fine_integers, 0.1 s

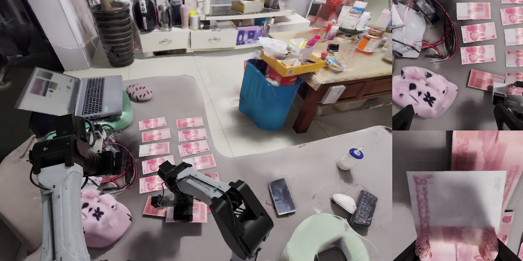R 224 -4 59, -2 -1 -100, 100 -8 -2, 76. L 273 229 300, 45 1 -89, 4 -100 1, 95. Camera -103 -42 831, 70 -2 -72, -6 -100 -2
22358,-352,5890,-23060,-21278,362,7596,27336,22870,29963,30509,599,7322,9460

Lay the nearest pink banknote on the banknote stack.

23733,2395,6777,-23681,-20661,266,7240,27338,22868,29971,30507,597,7327,9460
